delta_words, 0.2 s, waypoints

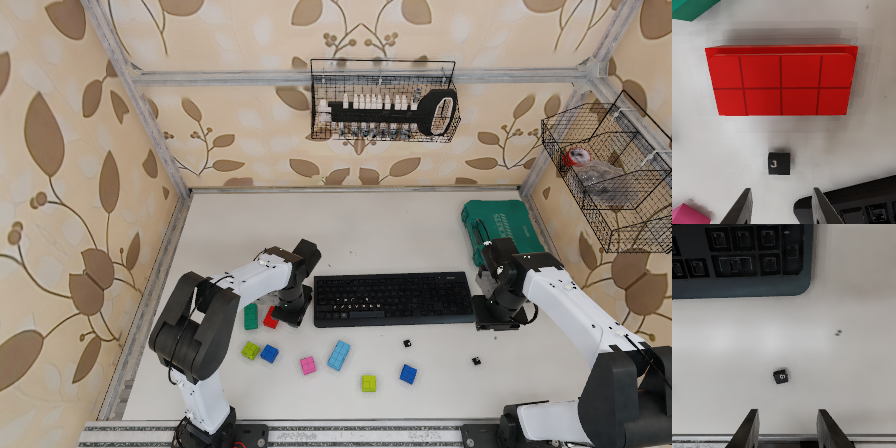R 337 801 342, 0 100 -1, 100 0 0, 35. L -112 866 394, 0 100 -2, 34 1 94, 36. Camera 905, -1 78 63, 100 1 0

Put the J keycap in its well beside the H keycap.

R tipaway 0 open 1 L left 2 down 7 near 1 tipaway 0 close 1
